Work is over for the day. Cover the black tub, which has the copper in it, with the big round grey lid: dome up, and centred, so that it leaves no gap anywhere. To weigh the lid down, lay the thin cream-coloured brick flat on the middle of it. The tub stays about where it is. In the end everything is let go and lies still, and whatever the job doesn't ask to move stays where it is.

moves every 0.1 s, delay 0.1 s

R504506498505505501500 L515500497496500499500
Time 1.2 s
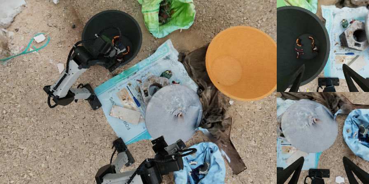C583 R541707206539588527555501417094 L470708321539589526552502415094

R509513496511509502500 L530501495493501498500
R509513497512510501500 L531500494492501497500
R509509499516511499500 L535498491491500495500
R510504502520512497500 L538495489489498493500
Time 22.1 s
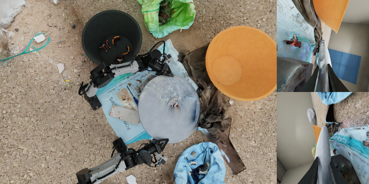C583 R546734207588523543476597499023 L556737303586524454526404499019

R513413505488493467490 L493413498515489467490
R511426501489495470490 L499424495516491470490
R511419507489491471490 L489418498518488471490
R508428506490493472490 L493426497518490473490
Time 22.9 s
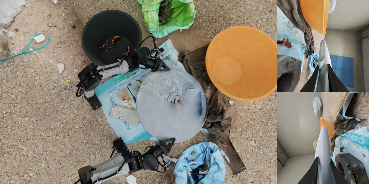C583 R552714212582513556488599495023 L546718308594513469515401503019

R498432521491490476490 L474428509521486479490
R495437525492489477490 L471434512522486481490
R493441531492488477490 L465439517522484482490
R490444532493489477490 L465442518523485483490
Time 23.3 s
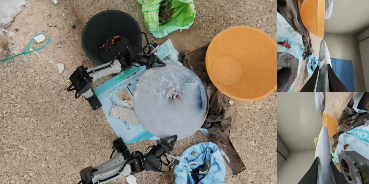C583 R552706219575512565490599494023 L536710314597512479513401503020

R491450522493492477490 L477449510523488483490
R491454523494492477490 L477455511523488484490
R490457527494491477490 L474459514523487485490
R488458534495489477490 L467460519523486486490
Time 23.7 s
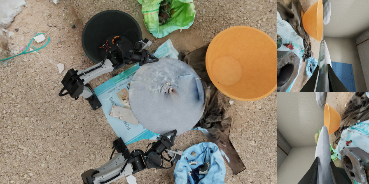C583 R550705226570512570490599493023 L527708320598512487513401504020

R490455527496491476490 L476456514524488485490
R489452527497491475490 L476453514525488485490
R488451530498491474490 L473453516525487485490
R486451537499488474490 L465454521525485486490
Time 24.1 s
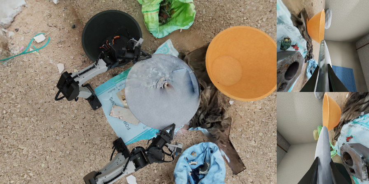C583 R548705234564514576489599491023 L517709325599514496514401506020

R488452529499491474490 L474454515525488486490
R488452529500491474490 L475454515526488487490
R486452532501490474490 L472456517526487488490
R484453540501488474490 L464458522525485489490
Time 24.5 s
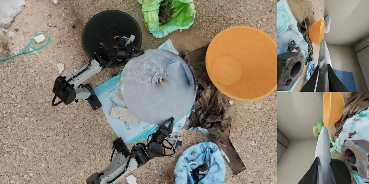C583 R546705241558513581490599490023 L508708330599514503513401507020

R486453532501490474490 L473458517525487489490
R486452532502490474490 L474458517526487490490
R485452535503489474490 L471459519526486491490
R482452543503487474490 L463461523525484492490
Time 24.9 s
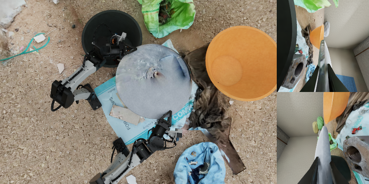C583 R544705252549513586492599490023 L497708336598513513512401508020

R484452534504489474490 L472460518526487492490
R483452534505489475490 L472461518526487493490
R482452536505489475490 L469462519525486494490
R480452544506487475490 L461464523525484495490
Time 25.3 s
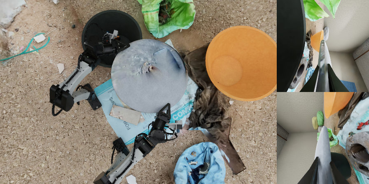C583 R542704261541513590493599489023 L487708341597513522511401509020

R482453535506489475490 L470463518525486495490
R481453535507489476490 L470464518525486496490
R479453538507488476490 L466466520524486497490
R476453547508486476490 L458467524524483498490
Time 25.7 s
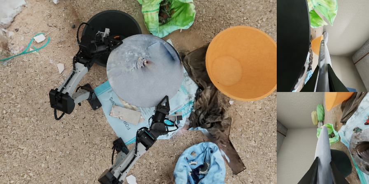C583 R539704270534512593495599489023 L478707345594512530510401510020

R479453537509489476490 L468466519524486498490
R478454535509489477490 L469467518524486500490
R476454538509488477490 L465469519524485500490
R473453547510486477490 L457469522523483501490
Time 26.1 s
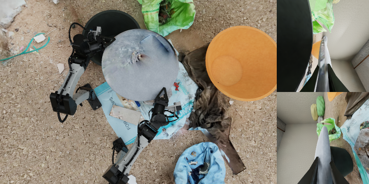C583 R535703283523512597497599489023 L466707350591511541508401510020

R476454537510488478490 L466470518523486501490
R476454536511489478490 L468469518523486502490
R475453537512488479490 L466470518523485503490
R471453546512486479490 L458471521522483504490
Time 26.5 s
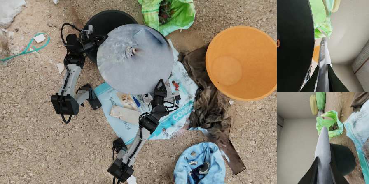C583 R532703293515512598498599489023 L457707354587511549507401511020

R474453535512489479490 L466472517522486504490
R473453534513489480490 L467472516522486505490
R472453535513488480490 L466473516521485505490
R469452544514486480490 L459474519521483506490
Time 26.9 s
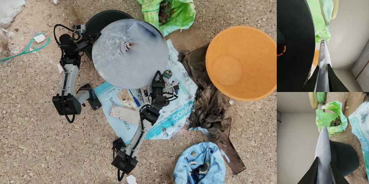C583 R528703306504511599499599489023 L446707358581510558505401511020

R472452533514489480490 L467474516521486506490
R471451532514489481490 L468474516520486507490
R469450533514489481490 L467475517520486507490
R466449542515487481490 L460476520520484508490
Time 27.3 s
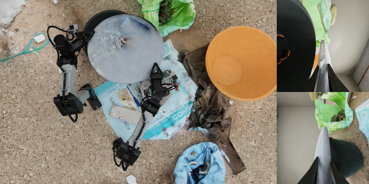C583 R524704315495511599500599489023 L439707360575510565504401511019

R469450531515489482490 L467476518520486508490
R465449529516492482490 L469476524520489508490
R461448529516494482490 L467478530519491509490
R455447536517494482490 L461478537519491509490
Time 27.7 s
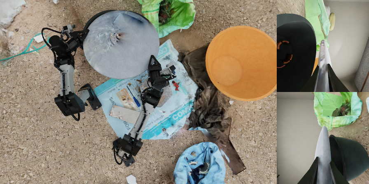C583 R519704327486511598502599489023 L429708363569510572503401512019

R461444527518495483490 L468473531520492510490
R470441514519496483490 L479468522521494510490
R469444514519498484490 L478472525521495510490
R462447521520498484490 L472477532521495510490
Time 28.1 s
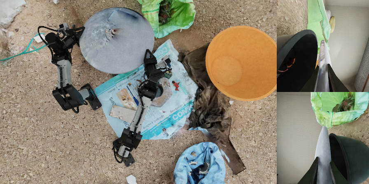C583 R514706334484512598502599488023 L424710368567511573502401513019

R457450526520497484490 L467481537521495510490
R460451523520498484490 L469481533520495510490
R469453515520498484490 L477482525520495511490
R474453509520498485490 L483482519521495511490
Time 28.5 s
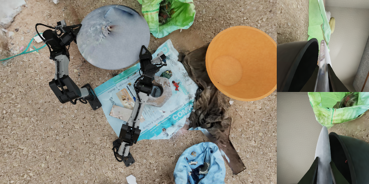C583 R507709341483513598503599488023 L417714375567510573501401513019

R477454506520498485490 L486483516521495511490
R477455506520498485490 L486484515521495511490
R477458505520498485490 L487486514520495511490
R477460505520497485490 L487489513520495511490
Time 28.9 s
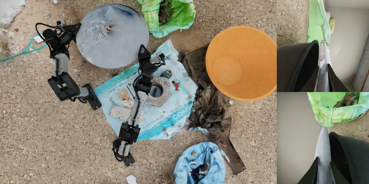C583 R506710342484512598504599489023 L416715376568509573500401512019

R478462505519497485490 L487491512520495511490
R478464505519497485490 L487493512519495511490
R478463504519497485490 L487492511519495512490
R478460503519498486490 L488489511519495512490
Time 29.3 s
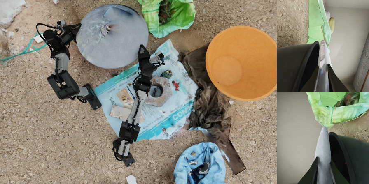C583 R506712343484511598504599489023 L416718377567509573500401511019

R479457503519498486490 L489487510519495512490
R479457502518498485490 L489486510519495511490
R479456502518498485490 L489487510518495511490
R479456502518498485490 L489487510518495511490
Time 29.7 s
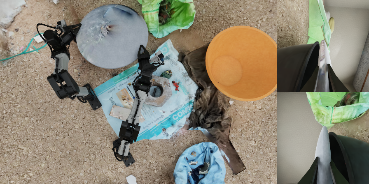C583 R506712343484511598504599490023 L416718377567508573500401511019

R479456502518498485490 L489486510518495511490
R479456502518498485490 L489486510518495511490
R479456502518498485490 L489486510518495511490
R479456502518498485490 L489486510518495511490
R479456502518498485490 L489486510518495511490
R481457502518498486490 L490485509518495511490
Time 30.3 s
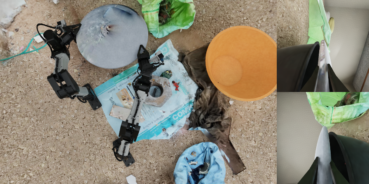C583 R505713343484511598504599490023 L415718377567508573500401511019

R482456502518498486490 L491484509518495512490
R482456502518498486490 L491484509518495512490
R500500500500500500490 L500500500500500500490
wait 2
R498497501 L499498501
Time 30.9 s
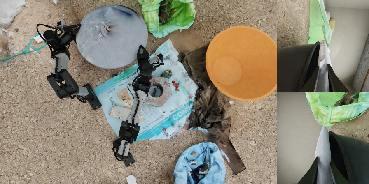C583 R505713343484512598504599489023 L415719377567509573500401512019

R498495501 L499496501
R498495501 L499496501
R494506502507500501490 L495496503507500502490
R490516503512500502490 L491496505512500504490
R489520504513500502490 L490499506513500504490
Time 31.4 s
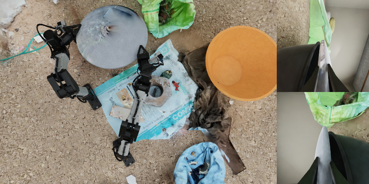C583 R505715343484510598503599490023 L415719377567509573501401511019

R489516505512500501490 L490501505512499503490
R492509505509499499490 L492500504510499501490
R494504503508500498490 L495500502508499501490
R495513501501500501490 L496504501502500498490
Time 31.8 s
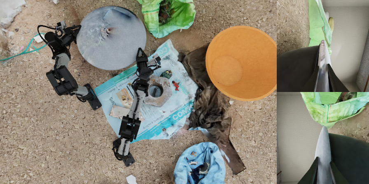C583 R503724343484504599500600496023 L413723378567506574503400506019

R494526500496500504490 L497511500496499495490
R494528501494500504490 L497512500494499494490
R494540500490500507490 L497519500490499492490
R494551500486500509490 L497524500486499490490
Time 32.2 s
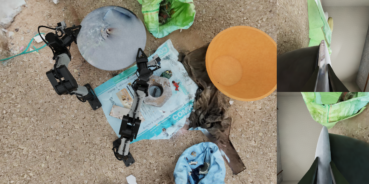C583 R503724343484502599499600497023 L413723378567505574503400504019

R494558500484500510490 L497528499484499489490
R494558500483500510490 L497527499484499489490
R494565500481500511490 L498530499482499488490
R493570500480500512490 L498533499480499487490
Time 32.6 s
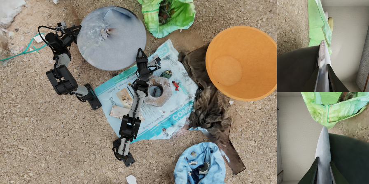C583 R503724343484502599498600498022 L413724378567505574503400505019

R493574499478500513490 L498535499479499487490
R493574499478500512490 L498535499479499487490
R493573499478500512490 L498535499479499487490
R493574499478500512490 L498535499479499487490
R493574499478500512490 L498535499479499487490
R493573499478500512490 L498533498479499487490
R494573499478500512490 L498531498480498488490
R494573499478500512490 L498530498481498488490
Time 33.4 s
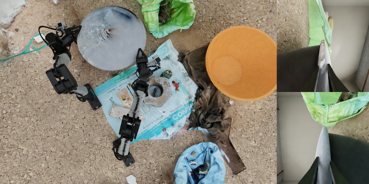C583 R503724343484502599498600498022 L413724378568505573502400505019

R494573500478500512490 L498530498481498488490
R494573500478500512490 L498530498481498489490
R494573499478500512490 L498530498481498489490
R494573499478500512490 L498530498481498489490
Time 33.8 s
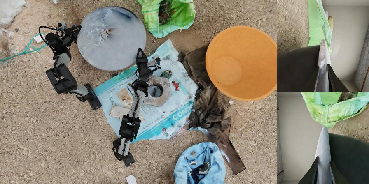C583 R503724343484502599498600498022 L413724378568505573501400505019

R494573500478500512490 L498530498481498489490
R494573500478500512490 L498530498481498489490
R500500500500500500490 L500500500500500500490
hold
R500502500
R500503500
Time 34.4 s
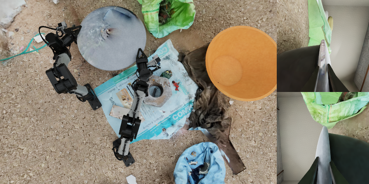C583 R503724343484501599498600498022 L413724378569505573501400505019

R501506500498500498490 L499503500501500501490
R502509500497500496490 L499505501503500503490
R503512500496500494490 L498506501505500504490
R504515500494501492490 L498508502506500506490
R505515500494501492530 L498508502506500506533
R505514500494501493530 L498507502505500506533
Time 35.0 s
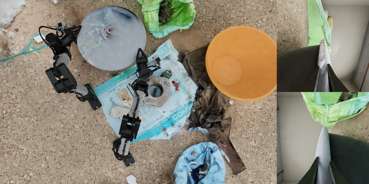C583 R503724343484501599501600499027 L413724378569503572502400503025

R504516500494501495524 L498508502503499505526
R505530501490501500500 L499514501
R506530501489501502500 L500505501501499503500
R506530501489501503500 L499501501503499503500
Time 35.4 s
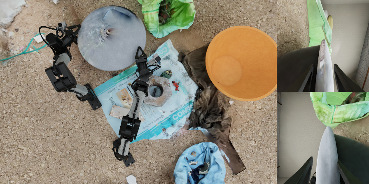C583 R503720343484498599508600503051 L413726379569504572503400503051

R506530501489501503500 L499501501503499503500
R510530496489501504500 L493501501503499503500
R515530492489501504500 L487499501503499503500
R521529482489501504500 L477497497503499503500
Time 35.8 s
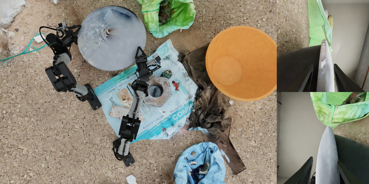C583 R503720343484498599508600503051 L413727378570504571503400503051

R527528473489502504500 L469494494504498504500
R528524462488501505500 L463489488505498504500
R529519455489501505500 L463485483505499505500
R540501456492505504500 L473472483509499509500
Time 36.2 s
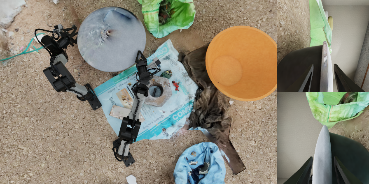C583 R504727337483504599509600498052 L404728375569504572501400504051

R546489459495508502500 L483458484513499514500
R545490466495509502500 L493449486516499517500
R546500466492510503500 L505446482517500519500
R547509466489511504500 L512453478516500519500
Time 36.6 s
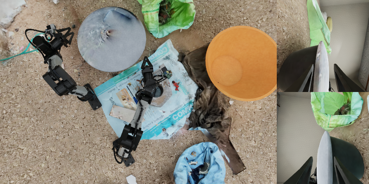C583 R514720327490502599512599499052 L399720371568504573509400497051

R549513465488512504500 L517460475514501519500
R550514463488512505500 L524467474513503518500
R549515463488513505500 L530472473512504517500
R548516462487513506500 L534477471512505516500
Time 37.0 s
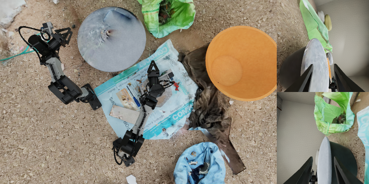C583 R526716318499504600515599496052 L405708363569507572525404485051

R539517469488511506500 L528482478510504513500
R539517468488512507500 L528485478509504513500
R541518466488513507500 L531487476509504513500
R546519461488514507500 L536486472510505514500
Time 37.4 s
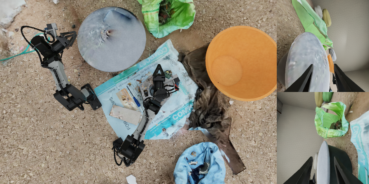C583 R533714313506507600517598493052 L415705357574509567531408477051

R542518465489513507500 L528486477510503513500
R541518464489514507500 L526490477509503513507
R540518463489514507500 L527495477508503513507
R543518459489515507500 L532494473509504514500
